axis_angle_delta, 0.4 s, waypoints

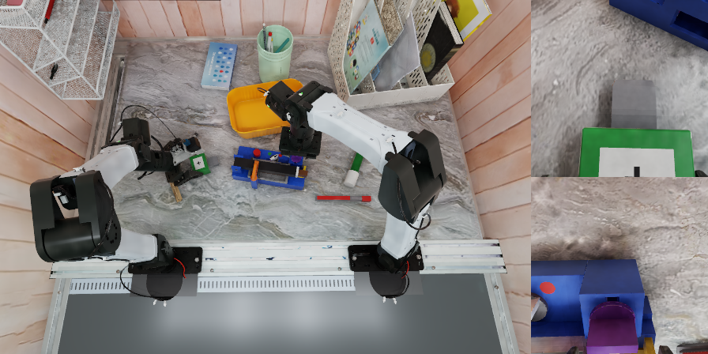R 277 -68 81, -6 -3 -100, -17 -98 4, 44. L 276 234 27, 22 -63 -75, -94 -33 0, 75. Camera -18 20 808, 30 1 -95, -1 -100 -1

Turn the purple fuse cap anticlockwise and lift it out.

right position: 0.6 0.3 2.3; rotation: 0.54 -0.84 -0.11 4.5; gripper: 4.6
left position: -0.5 2.1 2.2; rotation: -0.13 -0.69 0.71 0.7; gripper: 7.5
